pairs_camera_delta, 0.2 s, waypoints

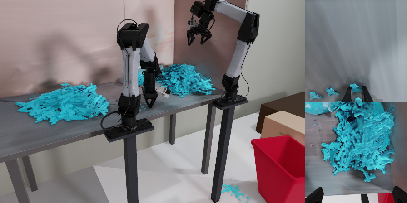R 260 -353 1302, -21 67 71, 88 -19 44, 95. L -15 22 1180, 0 91 41, 22 40 -89, 15. Camera 505, 0 -92 -40

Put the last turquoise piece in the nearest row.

R: position x=+0 y=+0 z=+0 | L: position x=-2 y=-9 z=+2 rotation rx=+1.1 ry=+0.6 rz=-0.3 grip=-3
